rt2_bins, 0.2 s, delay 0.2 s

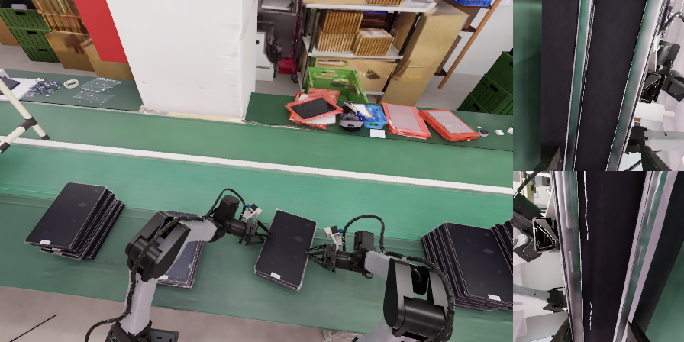R 302 -195 81, 21 93 -30, 6 -31 -95, 42. L 346 -38 77, -10 -95 -29, -3 -29 96, 62. Camera -42 -14 890, 66 4 -75, 10 -99 3

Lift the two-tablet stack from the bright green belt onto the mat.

0 130 126 129 128 128 130 157 127 127 128 128 128 130 85
